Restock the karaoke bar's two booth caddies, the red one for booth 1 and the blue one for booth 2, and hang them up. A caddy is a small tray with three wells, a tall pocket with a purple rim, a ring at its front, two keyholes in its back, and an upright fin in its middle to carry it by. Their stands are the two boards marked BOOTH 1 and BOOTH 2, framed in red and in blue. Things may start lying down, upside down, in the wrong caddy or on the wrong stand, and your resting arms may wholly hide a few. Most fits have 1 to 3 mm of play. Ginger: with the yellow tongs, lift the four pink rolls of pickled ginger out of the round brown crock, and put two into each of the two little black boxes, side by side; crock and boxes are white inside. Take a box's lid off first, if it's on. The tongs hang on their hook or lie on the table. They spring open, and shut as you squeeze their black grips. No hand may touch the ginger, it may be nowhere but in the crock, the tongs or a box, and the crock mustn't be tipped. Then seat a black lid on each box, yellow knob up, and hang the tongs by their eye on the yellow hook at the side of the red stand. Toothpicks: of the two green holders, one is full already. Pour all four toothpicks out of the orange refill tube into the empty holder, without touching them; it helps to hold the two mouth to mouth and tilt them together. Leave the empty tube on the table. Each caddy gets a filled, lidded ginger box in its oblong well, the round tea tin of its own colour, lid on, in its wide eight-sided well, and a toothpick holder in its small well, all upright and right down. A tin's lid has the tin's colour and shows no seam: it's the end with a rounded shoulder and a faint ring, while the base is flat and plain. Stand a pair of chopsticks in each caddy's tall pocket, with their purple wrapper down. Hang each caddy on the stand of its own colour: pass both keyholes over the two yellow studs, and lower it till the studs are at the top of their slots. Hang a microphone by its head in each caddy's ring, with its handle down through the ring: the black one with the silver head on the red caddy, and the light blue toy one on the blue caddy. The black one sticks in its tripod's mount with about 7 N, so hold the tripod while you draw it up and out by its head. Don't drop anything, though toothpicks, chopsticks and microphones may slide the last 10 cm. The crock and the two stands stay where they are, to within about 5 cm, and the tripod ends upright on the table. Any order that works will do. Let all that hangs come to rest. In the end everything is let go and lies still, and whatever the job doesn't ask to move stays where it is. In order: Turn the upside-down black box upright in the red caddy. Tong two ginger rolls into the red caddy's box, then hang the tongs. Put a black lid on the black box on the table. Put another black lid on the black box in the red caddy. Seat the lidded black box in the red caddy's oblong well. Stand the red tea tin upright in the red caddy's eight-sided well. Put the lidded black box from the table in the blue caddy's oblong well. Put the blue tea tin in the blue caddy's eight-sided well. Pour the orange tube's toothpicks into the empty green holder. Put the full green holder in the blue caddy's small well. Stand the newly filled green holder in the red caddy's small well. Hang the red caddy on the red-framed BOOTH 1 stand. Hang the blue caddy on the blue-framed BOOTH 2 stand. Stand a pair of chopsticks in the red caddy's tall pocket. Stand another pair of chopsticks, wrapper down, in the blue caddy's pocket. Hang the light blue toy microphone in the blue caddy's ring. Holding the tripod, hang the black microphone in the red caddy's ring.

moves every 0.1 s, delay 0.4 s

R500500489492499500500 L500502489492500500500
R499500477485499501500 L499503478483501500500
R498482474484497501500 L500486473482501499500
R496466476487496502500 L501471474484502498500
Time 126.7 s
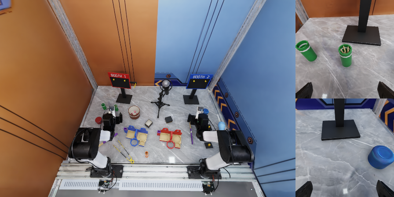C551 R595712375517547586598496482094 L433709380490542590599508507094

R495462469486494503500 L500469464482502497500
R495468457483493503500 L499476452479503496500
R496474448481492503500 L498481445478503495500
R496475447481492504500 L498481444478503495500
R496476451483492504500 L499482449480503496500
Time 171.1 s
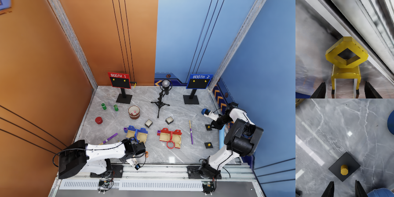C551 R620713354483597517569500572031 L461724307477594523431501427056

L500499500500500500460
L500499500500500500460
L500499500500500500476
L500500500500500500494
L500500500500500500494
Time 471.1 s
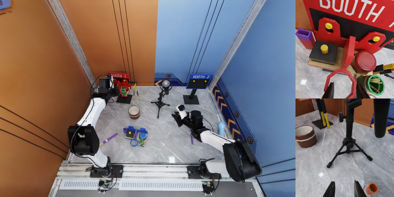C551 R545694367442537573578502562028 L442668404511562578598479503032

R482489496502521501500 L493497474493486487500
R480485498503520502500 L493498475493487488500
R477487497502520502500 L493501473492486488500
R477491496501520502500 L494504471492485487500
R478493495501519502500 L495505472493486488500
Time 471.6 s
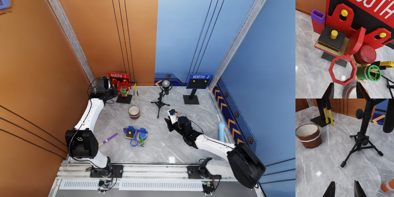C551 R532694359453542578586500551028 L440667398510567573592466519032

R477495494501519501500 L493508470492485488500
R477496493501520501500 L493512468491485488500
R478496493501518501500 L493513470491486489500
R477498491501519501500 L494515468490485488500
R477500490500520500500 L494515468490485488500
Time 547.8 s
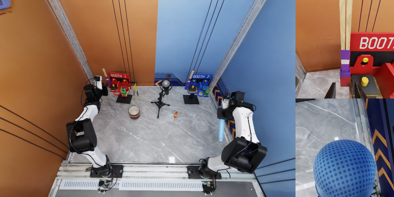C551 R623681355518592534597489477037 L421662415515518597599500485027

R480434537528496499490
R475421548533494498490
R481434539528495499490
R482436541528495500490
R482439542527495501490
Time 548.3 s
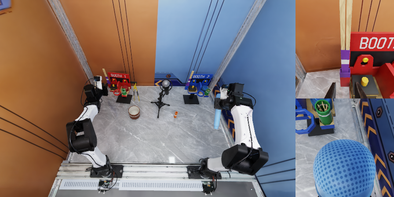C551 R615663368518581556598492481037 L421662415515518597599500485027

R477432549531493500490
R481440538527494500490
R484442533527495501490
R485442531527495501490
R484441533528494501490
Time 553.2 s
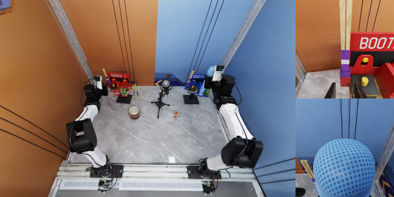C551 R600635403501517599600501499037 L421662415515518597599500485027

R498507498
R498507498
R498505498
R498500498
R498499498
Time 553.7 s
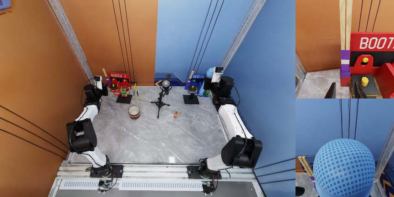C551 R600638404501517599600501499037 L421662415515518597599500485027

R498499498
R497500498
R497499498
R498498498
R500496498
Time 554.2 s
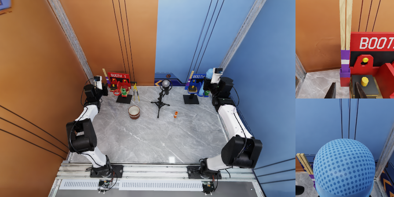C551 R600640404501517598600501499037 L421662415515518597599500485027

R501496498
R501496498
R501497499
hold
hold
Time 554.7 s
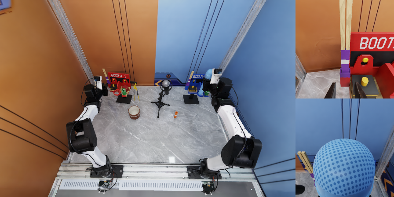C551 R599641404500517598600501500037 L421662415515518597599500485027

hold
R502506500501500500490
R503512501503500500490
R503520501
R502523501
R502522502503500499490
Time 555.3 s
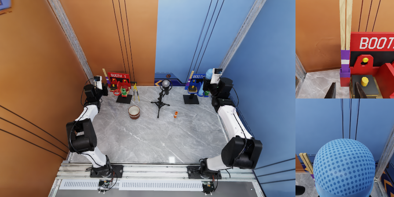C551 R599640403500516599600501500037 L421662415515518597599500485027

R502522502503500499490
R502524503503500499490
R502526504
R502530504
R502533505
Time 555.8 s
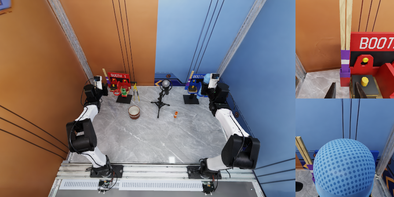C551 R599649403500516599600501500037 L421662415515518597599500485027

R503526505499500500490
R503523505
R502521504
R502522504
R502524504
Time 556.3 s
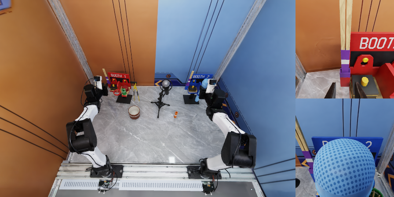C551 R599659402500514599600501500037 L421662415515518597599500485027

R502522504497500500490
R503520504
R503517504
R502518503497500500490
R502520503496500500490
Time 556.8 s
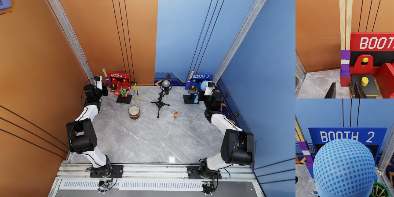C551 R599664402500513599600501500037 L421662415515518597599500485027

R502522502496500500490
R502521503496500500490
R502518503496500500490
R502517503496500500490
R502515502496500500490
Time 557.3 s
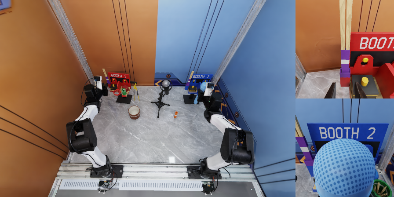C551 R599666402500514599600501500037 L421662415515518597599500485027

R502515502496500500490
R502515502496500500522
R502514502497500500522
R502510501498500500519
R502506500
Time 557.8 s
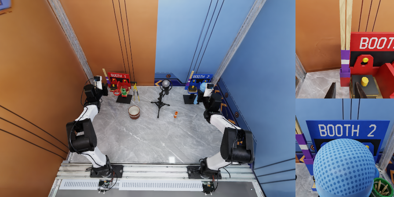C551 R599668402500514599600501500037 L421662415515518597599500485027

R502501500
hold
hold
hold
hold
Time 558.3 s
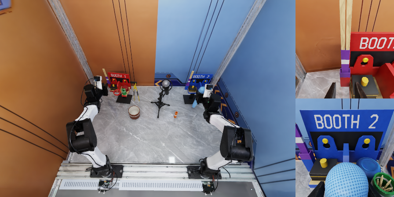C551 R599671403500517599600501499058 L421662415515518597599500485027

hold
R499499492499500500500 L512496491501503500540
R499498483498499500500 L524492482501507501540
R499496479 L530490478502509501530
R499488476 L537484474503511501510
R497485477500499500500 L540484473503513501505
R497488477 L540488471503513502500
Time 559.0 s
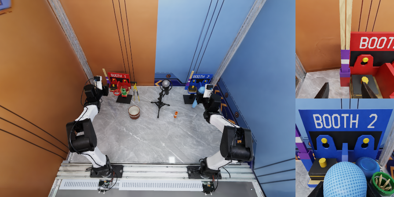C551 R599672402501518598600502499058 L421662414515518597599500485057

R496491478498500500500 L542489472503513502500
R497492478498501500500 L543491473503513502500
R497493479498502500500 L543491475503513502500
R487492483499501500500 L544492477503514502500
R478491488500500500500 L544492478504514502500
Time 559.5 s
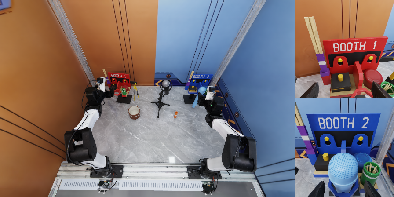C551 R600668394502517599600502498058 L433655405526513596597502474076

R471492491501499500500 L545494480504514502500
R463494495502496500489 L546495483505514502500
R461494497503493501489 L547494486506514502500
R459493499505491501494 L547493488507514502500
R457494500507489501500 L547495491508514502500
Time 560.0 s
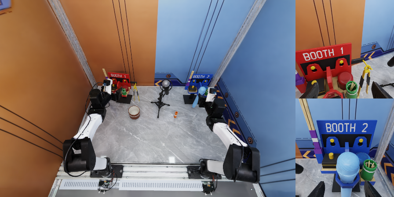C551 R596664389502516599600501498058 L449650396540509591591505459076

R455498500507487501500 L547498495508514501500
R453503501507485501500 L547503499507514501500
R466500500505488501500 L533506501504510501500
R465501500506487501500 L533505503504510501500
R462502499507485501500 L537501505506511501500
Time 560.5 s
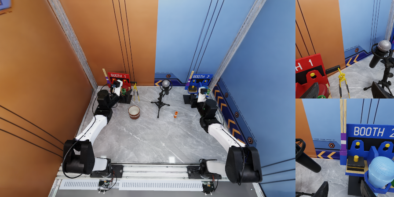C551 R580663389490512599599500510047 L467647391556503583583510444076

R454508498507482501500 L544501508507512501500
R452514497506482501500 L549504510507514501500
R454513496507483501500 L546505511507514501500
R456513495507484501500 L545504513507513501500
R459516496506487501500 L543506513507513501500
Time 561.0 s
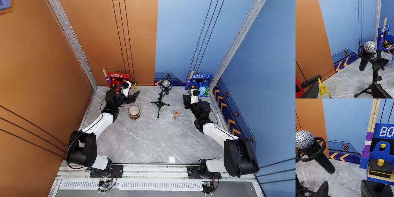C551 R567667390476507597597500524047 L482650393566501575574512434076

R461519496505489501500 L543507513506513501500
R463520496504490501500 L540509514506512501500
R465522497503492501500 L539510515505512501500
R466522498502494501500 L538510514505512501500
R474514498502496501500 L529508509504510500500
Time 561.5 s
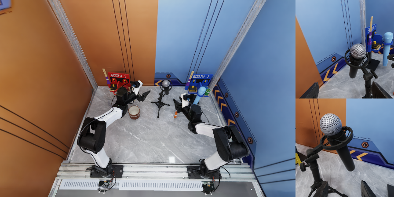C551 R552679391459505591591500541047 L499655398577499563563516424076

R477510500502497501500 L526508508504510500500
R481505503503499501500 L524507507504509500500
R482503503 L521505507503508500500
R482503504502500501500 L521507504502507501500
R484501506 L519507503502507501500
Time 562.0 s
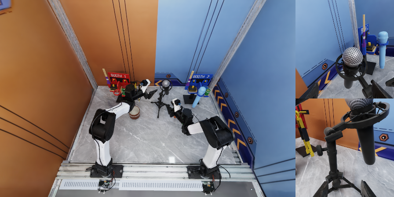C551 R539692390450507586587500550047 L512659405585497553553519417076

R486500507502500501500 L518508503502507501500
R488501506 L516510503501506501500
R489500505 L515511502501506501500
R488499506 L514510502501506501500
R489498505 L512508501501505501500
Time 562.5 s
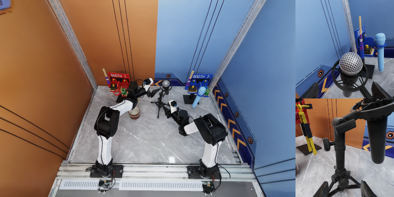C551 R534696390449507586586500551047 L518658408588494547547522414076

R489498505 L512508502501505501500
R490498506 L513508502501504501500
R490497506 L512508502501504501500
R492497504 L510510501499503501500
R493496502 L508510500499503502500
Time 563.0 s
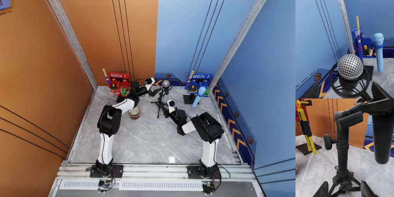C551 R532698392449507586586500551047 L521659410590493542543524413076

R494497502 L507510500499502502500
R494497502 L507511500499502502500
R493497502 L507512500498502502500
R494498501 L506512500498502501500
R497499500 L504509499
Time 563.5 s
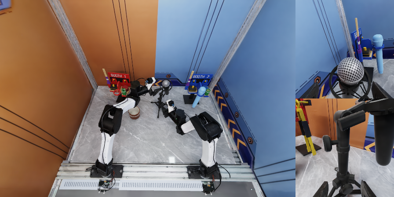C551 R531698393449507586586500551047 L523658410591492540541526413076

L501504499
L500500500
hold
hold
hold
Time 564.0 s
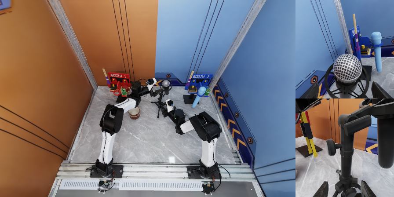C551 R529697393449505586586500551047 L524661410592493539539525411076

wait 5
R497502506498499500500 L507499504499498500500
R494503512498498500500 L515499507499497501500
R494504512498498499500 L515500507498497501500
R494506510498498499500 L516503506497497501500
R494507507497497499500 L513506507497497501500
R494505507498497499500 L511506508498497501500
R494504507498497499500 L509505508498497501500
R495504506498497499500 L509504506498497501500
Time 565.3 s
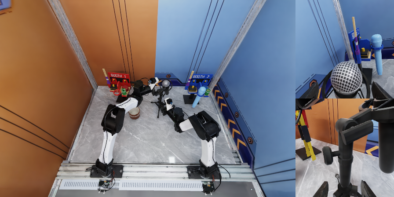C551 R527697397449505586586500551047 L529659411592493538539526411076

R495504506498497499500 L508502506499497501500
R497505503498498499500 L506503505499497501500
R497504504 L506503505
R498504504499498500500 L506504505
R497503505 L506503505
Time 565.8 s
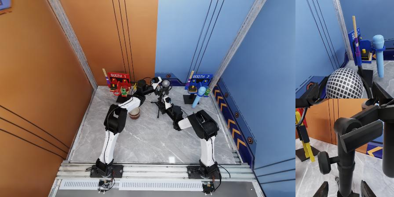C551 R525697400448505585585500552047 L533659412592493539540525412076

R498504503 L504504503
R499502501 L502505503
L500505503
L500505503
R500501500499498500460 L500505503499498501460
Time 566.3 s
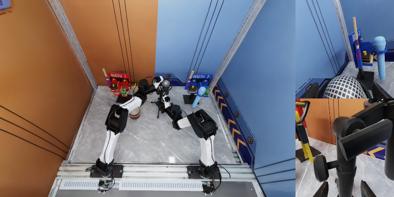C551 R524697402448505585585500552047 L536658413592493540540525412076

R500501500499498500460 L500505503499499501460
R500501500499499500474 L500504502500499501460
R499501500500498500482 L500505501500500501460
R499501500500498500482 L501505501500500501460
R499501500500499500482 L500505501500500501460
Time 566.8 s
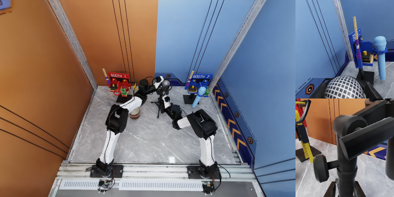C551 R524697402447506585585500553023 L536659413591493540541525412054

L500504501
L500504501
L500504501
L500504501
L500504500
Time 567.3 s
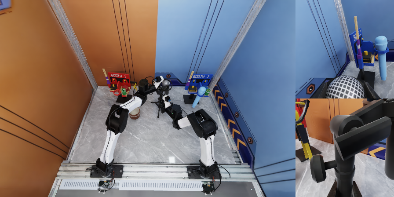C551 R525697402447506584584500554019 L536659413591493541541525412052

L500504500
L500504500
L500504500
L500504500
L500504500
L500504500
L500504500
L500504500
R500504499499500499490 L499500498
R501508499498500499490 L498495497498500501490
R501508499 L496491495
R501508499 L495486494
R500508499 L494482492
R500508499 L494477490
R501508499497500498490 L493470486497500500490
R502508500497501498490 L491462484
R502508500497501498490 L490454480
R502507500497502498490 L490445478
R503507501497502498490 L490436475500502497490
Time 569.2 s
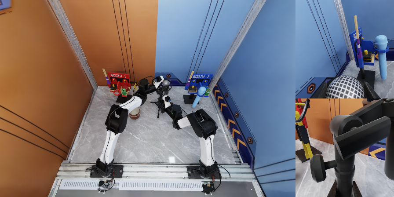C551 R524697402446505584584501554019 L536658413591495541541526413052

R505507502497503498490 L489428473501502495490
R506507503497503498490 L491428473502503493490
R507507503497503499490 L493429474503504491490
R508507503497503499490 L494430474504505490490
R508507503497503499490 L495430474504505490490
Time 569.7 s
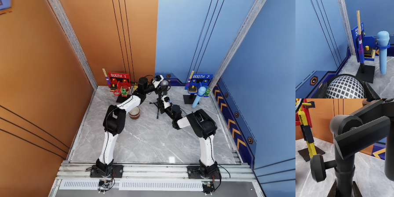C551 R522697401443505582582500557019 L533658413589503545543525413052

R508507503497503499490 L495430475504505490490
R508507503497503499490 L495431475504505490490
R507505503498503499490 L494431475505505490490
R506505502498503499490 L494435477506504492490
R504505501 L494443479505503495490
